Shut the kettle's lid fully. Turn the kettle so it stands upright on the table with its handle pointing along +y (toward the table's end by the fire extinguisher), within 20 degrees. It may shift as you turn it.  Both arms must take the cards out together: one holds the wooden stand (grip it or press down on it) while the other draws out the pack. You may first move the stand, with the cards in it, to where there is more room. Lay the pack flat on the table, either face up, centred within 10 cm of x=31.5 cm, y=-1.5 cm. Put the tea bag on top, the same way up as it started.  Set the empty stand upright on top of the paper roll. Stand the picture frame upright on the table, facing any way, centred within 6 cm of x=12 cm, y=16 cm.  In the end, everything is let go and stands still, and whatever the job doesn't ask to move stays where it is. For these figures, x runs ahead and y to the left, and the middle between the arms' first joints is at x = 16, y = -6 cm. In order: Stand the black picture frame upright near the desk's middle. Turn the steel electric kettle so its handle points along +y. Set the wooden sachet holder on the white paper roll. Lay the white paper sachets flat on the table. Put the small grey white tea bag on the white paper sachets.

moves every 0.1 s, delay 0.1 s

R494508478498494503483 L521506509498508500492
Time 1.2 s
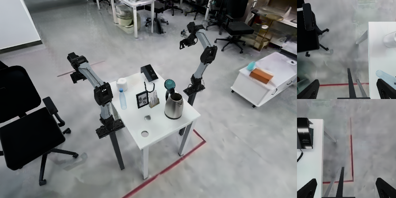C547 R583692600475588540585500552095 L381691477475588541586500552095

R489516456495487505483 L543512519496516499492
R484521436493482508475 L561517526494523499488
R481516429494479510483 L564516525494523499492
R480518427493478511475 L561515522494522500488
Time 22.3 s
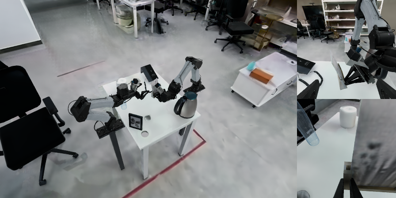C547 R512740490425547547553499585011 L494706476581505558558501419094

R495468469499464508490
R496473468498463508490 L506510505
R496475468498462509490 L512520509
R497478468497461509490 L517529513
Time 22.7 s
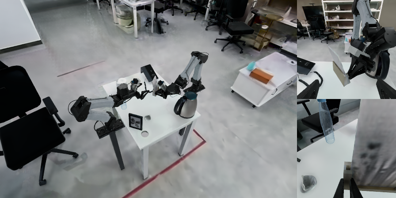C547 R515734488413544523524498597011 L495706476581504558558501419094

R498479469497461510490 L518535513
R501480467496461510490 L512518506
R504481464496460511490 L506496501504500494500
R509485462495459511490 L501486499505500494500
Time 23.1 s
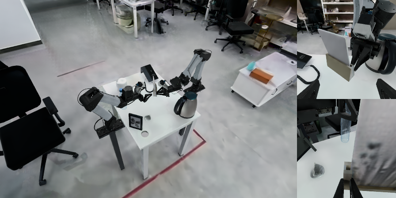C547 R517733486410542491489496599011 L501718480581510557558500418094

R514489462495459512490 L499492499503500496500
R510486465494468511490 L499498499
R505481469493477510490
R499474473492485510490 L499503499
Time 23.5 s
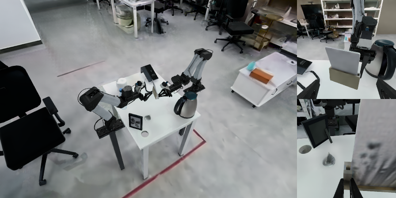C547 R521736481415541468463496593011 L501715480582505558558501418094

R498475479492489509490 L499504499
R497478483493492508490 L500503499
R497479485493493508490 L500503500
R497481487494495507490 L500502500
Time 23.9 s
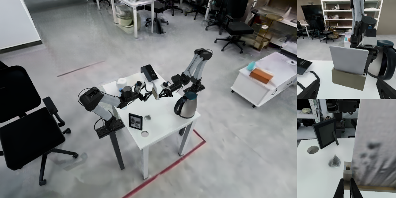C547 R522735479416539462458496591011 L500715480582504558558501418094

R497484491495497506490 L500502500
R497489494496498504490 L500502500
R498493496497499503490 L500502500
R498497498 L500502500
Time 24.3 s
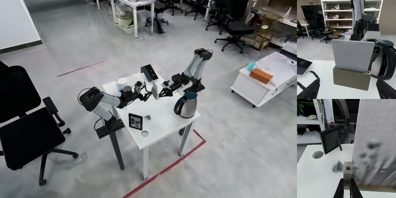C547 R521730476416532457454499589011 L500715480582505558558501418094

hold
R499503500
R500504501
R500504501
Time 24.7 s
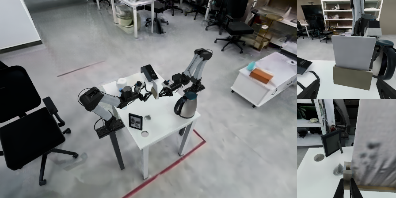C547 R521729476415530457454499589011 L500715480582505558558501418094

R500504501
R500504501
R500503501
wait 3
L509498502501499499500
L518495503502499497500
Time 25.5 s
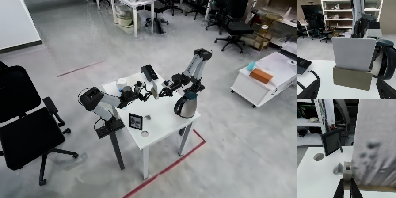C547 R521730476415531457454499589011 L501716480581505558558500418094

L525490505503499495500
L527476509506498492500
L526468513507498490500
L524469515507498491500
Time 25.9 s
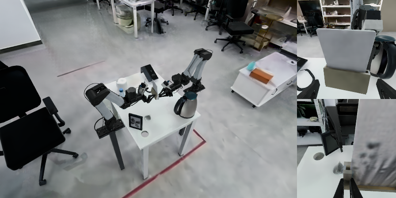C547 R521731476415532457454499589011 L509719480582507557557501418094

L515476517505499493500
L508480518504502495500
L505482514503507495500
L507483510503513496500
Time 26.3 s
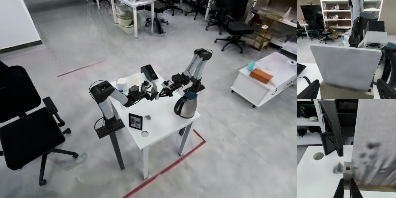C547 R521731476415532457455499589011 L512716485582504557557500418094

L510485503503517496500
L512486499503520497500
L510486497503516497500
L508485496503511497500
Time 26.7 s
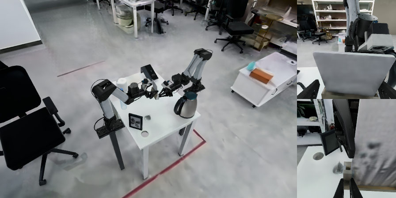C547 R521731476415532457455499589011 L514716487589503546546499411094

L506486496503507497500
L504488499503504497500
L503488501503503497500
L502488502503502497500
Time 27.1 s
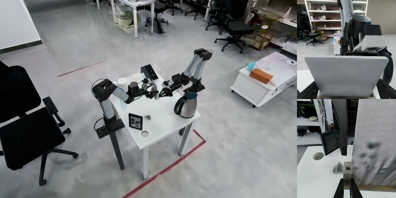C547 R521731476415532457455499589011 L515715486591502542542499409094

L502489500503502497480
L502492498502501498480
L502496497501500499488
L502496498501500499489
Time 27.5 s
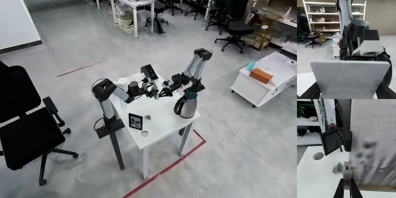C547 R521731476415532457455499589011 L516714486591501541541500409086

L500488498501500499489
L498479499
L497463498
L496449496
L495442495
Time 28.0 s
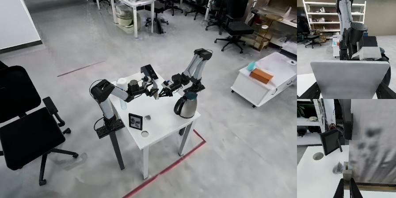C547 R521730476415532458455498589011 L515706485592500540540500408086

L494444495
L496467496
L497493497496500504490
L498513499495499506490
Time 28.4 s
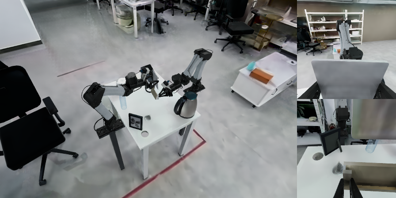C547 R521730476415532458455498589011 L514688484592494540540502408086

L499514500496499505490
L498508500497499503490
L498505500
L498503500
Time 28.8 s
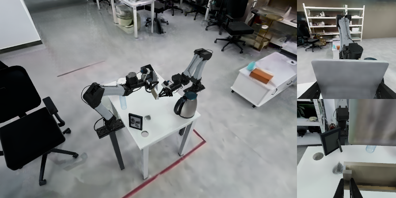C547 R521730476415532457455499589011 L515692484592499540540500408086

hold
L498498499
L499497499
L499498499
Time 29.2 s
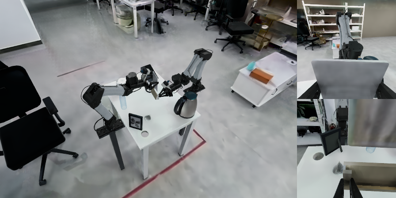C547 R521730476415532457455499589011 L514692484592500540540500408086

hold
hold
hold
R482501513501500499491 L480500492495498506490
R465502527501500498491 L460499483490496513490
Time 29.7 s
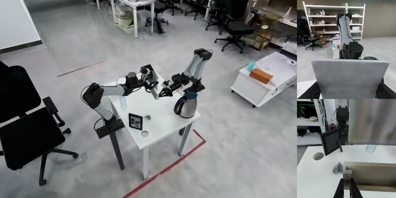C547 R520730477415531457454499589011 L513692484592501540540500408086

R451504538502501497491 L459495485486494519490
R450512537504498495491 L470497493482494524490
R454519531505495493491 L484513503477494529490
R456519529504493493491 L485533507474493532490
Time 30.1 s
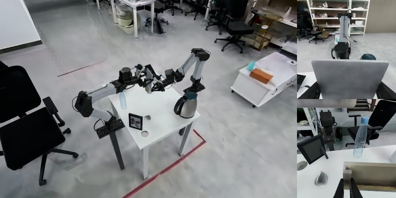C547 R501727493412531463461500592011 L503680479588515545546497411086

R456519529504493493491 L481554507473492534490
R455518530504494493491 L477562507474492533490
R455518531504494493491 L475571507476493531490
R455520531503494493491 L475576507478493529490
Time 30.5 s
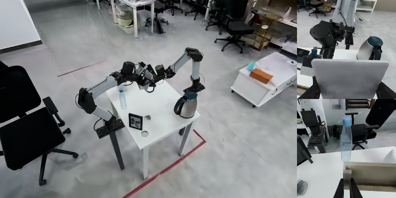C547 R483728505413534463461499592011 L498693482575551543555490417086

R456522532503495492491 L477578506480494526490
R456524532503495492491 L479577506482495524490
R456525532503495491491 L479579506483495523490
R456525533502495491491 L479579507483495523490
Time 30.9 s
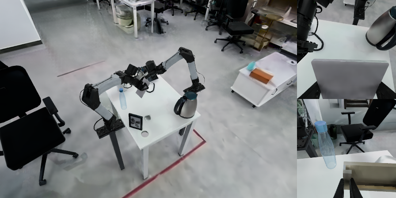C547 R466727519414535463460498592011 L492715485556574536563490423086

R457528534502496489491 L481578508483495523490
R458531534503497487491 L483576509483495523490
R458536533504497484491 L487575509482494523490
R459540533504497481491 L489574510482494523490
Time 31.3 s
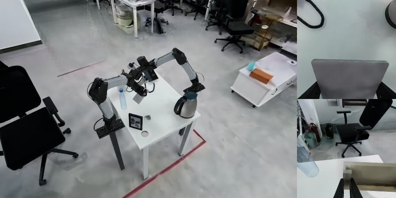C547 R447726532414538465461497592011 L488739487536590524569492428086

R478542520503497482491 L498569514482493523490
R499544508501497483491 L507561518483492523490
R513544496500497484491 L511556517484492522490
R510534494499497489491 L509555511483493522490
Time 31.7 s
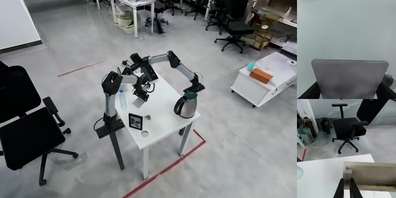C547 R440730540418547467461498592011 L490760495513599510575496434086

R506528494500497492491 L502548501487495516490
R505525494500497494491 L496541494490497511490
R503523495500498495491 L491530488493498508490
R502518495499498496491 L493524490495499505490
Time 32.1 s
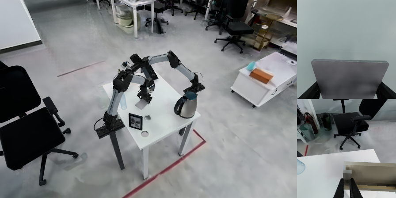C547 R441733539420550466460499592011 L492771498503600503578499437086

R501511496 L494520491496499505490
R501504496 L493517490495500505490
R500498497 L493515489495500505490
R499496498 L493514489495500505490
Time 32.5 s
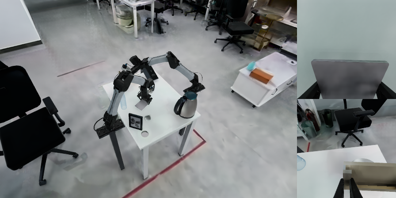C547 R442738538423552464459501591011 L493773498503600503578500438086

R499496499 L493514489495500505490
R499496500 L493514488495500505490
R499496501 L493512489495500504514
R499496501 L494508491496500503510
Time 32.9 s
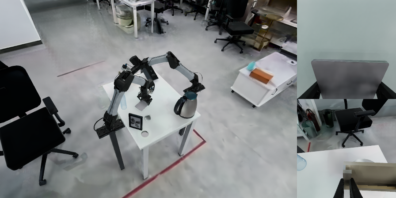C547 R442738538423552464458502591011 L492776497501600501578500437087

R499496501 L496503495497500502508
R499496501 L498501497
R499496501 L499488498
R499496501 L500475500
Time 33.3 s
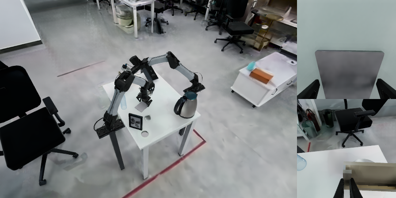C547 R442738538423552464458502591011 L490777495498600498578500437094

R499496501 L505470486501490499496
R499497501 L510468473502480498500
R499497501 L513468461503472498491
R499496501 L513470456503468498494
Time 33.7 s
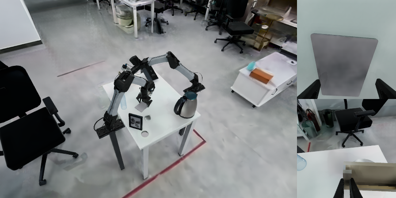C547 R442738538423552464458502591011 L492772487496600497585501447088

R499497501 L512473457503464498491
R499497501 L510475457503462498494
R499497501 L510475458503461497493
R500497501 L510475458503461497500
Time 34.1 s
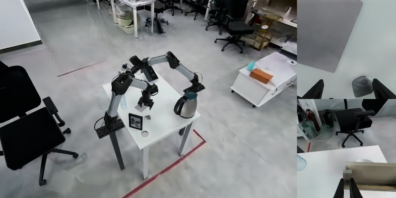C547 R442738538423552464458501591011 L495767471496600498597503476079

R500498501 L510475458502461497500
L510475457502461498500
L506481472501470498500
L501486486501480498500
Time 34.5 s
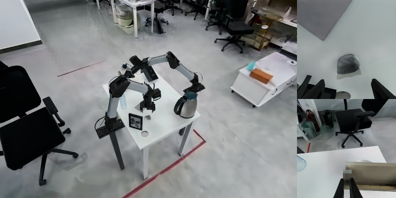C547 R442737538422552464458501591011 L499761457498600499600503507077

L498490498501488498500
L497491501501493498500
L498490502501496498500
L499490502501497498500
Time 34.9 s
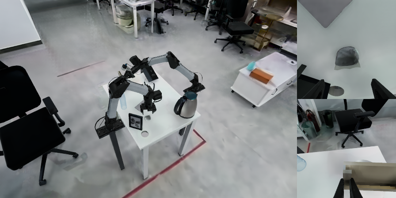C547 R442737538422552464458501591011 L499761455497600499599503516077

L499491502
L499495502
L499498502
hold
